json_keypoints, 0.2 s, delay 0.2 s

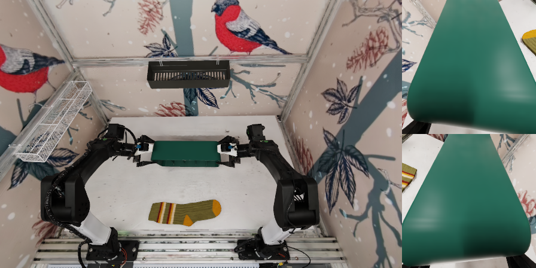R 346 -138 192, 21 87 -44, 91 -1 41, 86. L 356 152 189, 20 -86 -47, -91 2 -42, 86. Camera -124 -67 888, 64 1 -77, 0 -100 -2
{"right": {"points": [321.6, -242.5, 245.0, 298.1, -137.5, 169.8, 394.8, -138.2, 213.6]}, "left": {"points": [331.7, 255.4, 244.5, 307.5, 152.9, 166.1, 403.9, 151.0, 211.1]}}

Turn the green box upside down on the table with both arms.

{"right": {"points": [312.8, -242.9, 225.9, 327.0, -138.4, 153.4, 384.1, -136.7, 221.6]}, "left": {"points": [312.5, 253.5, 226.1, 328.0, 149.5, 153.1, 384.7, 147.9, 221.9]}}
